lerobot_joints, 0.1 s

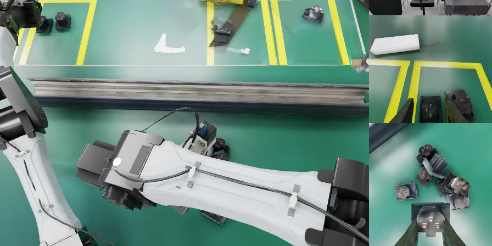R joints 71 105 87 -79 23 109, 163 41 123, 34 -24 -91, -60 -80 -1, 31. L joints 27 158 143 -16 22 13, 663 503 85, 88 3 -48, 3 -100 0, 41. Camera -5 1 699, 44 7 -89, 4 -100 -6
{"right_j1.pos": 71.0, "right_j2.pos": 104.7, "right_j3.pos": 86.5, "right_j4.pos": -79.1, "right_j5.pos": 23.3, "right_j6.pos": 109.4, "right_grip.pos": 34, "left_j1.pos": 27.3, "left_j2.pos": 158.4, "left_j3.pos": 143.0, "left_j4.pos": -15.5, "left_j5.pos": 22.1, "left_j6.pos": 13.0, "left_grip.pos": 45}

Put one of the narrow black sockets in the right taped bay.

{"right_j1.pos": 70.7, "right_j2.pos": 103.2, "right_j3.pos": 87.8, "right_j4.pos": -80.4, "right_j5.pos": 23.6, "right_j6.pos": 109.1, "right_grip.pos": 0, "left_j1.pos": 27.6, "left_j2.pos": 156.3, "left_j3.pos": 142.6, "left_j4.pos": -15.3, "left_j5.pos": 22.2, "left_j6.pos": 13.6, "left_grip.pos": 44}
